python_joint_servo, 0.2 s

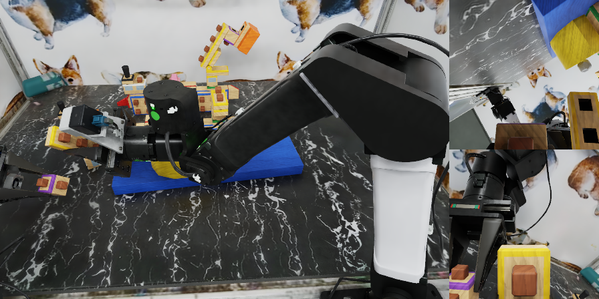R joints 58 109 58 48 -23 -34, 216 191 197, 11 99 -5, 84 -7 55, 31. L joints 32 86 47 -85 55 -14, 189 256 127, 17 -87 -47, 84 -12 53, 31. Camera -158 -35 505, 74 -4 -67, -6 -100 0
right.servo_j([1.012, 1.898, 1.016, 0.833, -0.410, -0.601])
right.gripper.move(0.031)
left.servo_j([0.560, 1.509, 0.825, -1.479, 0.965, -0.248])
left.gripper.move(0.031)

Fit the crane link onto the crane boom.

right.servo_j([1.013, 1.901, 1.018, 0.839, -0.403, -0.601])
right.gripper.move(0.000)
left.servo_j([0.568, 1.505, 0.819, -1.491, 1.002, -0.231])
left.gripper.move(0.000)
